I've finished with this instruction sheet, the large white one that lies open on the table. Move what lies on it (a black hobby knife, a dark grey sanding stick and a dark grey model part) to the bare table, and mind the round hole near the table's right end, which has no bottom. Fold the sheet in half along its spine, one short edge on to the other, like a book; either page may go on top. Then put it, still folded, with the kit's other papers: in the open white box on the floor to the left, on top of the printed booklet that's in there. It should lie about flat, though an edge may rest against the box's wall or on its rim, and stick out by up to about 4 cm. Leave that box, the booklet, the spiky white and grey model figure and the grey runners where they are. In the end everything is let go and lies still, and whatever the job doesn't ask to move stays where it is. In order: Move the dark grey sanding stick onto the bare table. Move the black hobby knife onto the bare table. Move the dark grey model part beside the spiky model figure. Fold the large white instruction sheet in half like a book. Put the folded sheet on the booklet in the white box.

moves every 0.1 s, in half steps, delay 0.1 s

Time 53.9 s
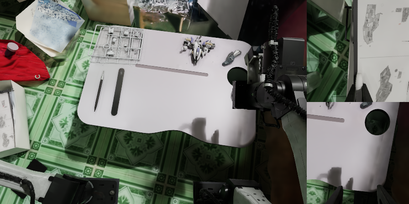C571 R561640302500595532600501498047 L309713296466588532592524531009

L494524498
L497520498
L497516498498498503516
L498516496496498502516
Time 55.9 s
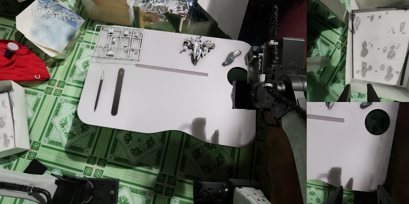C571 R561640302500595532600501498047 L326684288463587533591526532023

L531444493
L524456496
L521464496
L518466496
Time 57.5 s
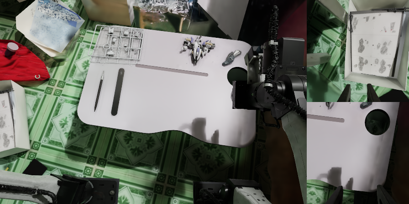C571 R561640302500595532600501498047 L331676286464588533591525532023

hold
hold
hold
hold
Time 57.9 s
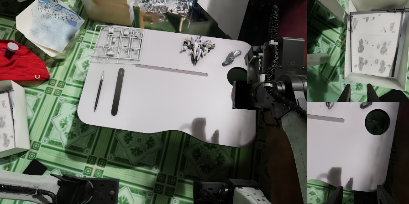C571 R561640302500595532600501498047 L331676286464587533591525532023

hold
hold
hold
hold
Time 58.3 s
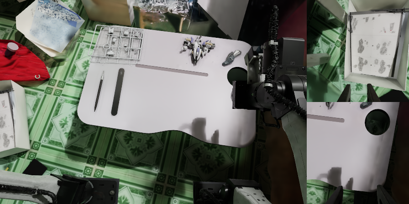C571 R561640302500595532600501498047 L331676287464587533591525532023

hold
hold
hold
hold
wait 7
done
